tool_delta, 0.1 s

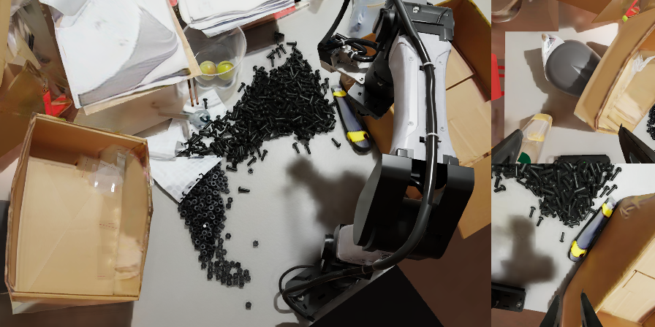R 207 769 388, -5 100 6, 63 -2 78, 17. L -399 628 77, -22 90 37, 84 -2 54, 92. Camera 932, 0 94 34, 100 0 0

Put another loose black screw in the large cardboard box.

R518465501501504490499 L500500500
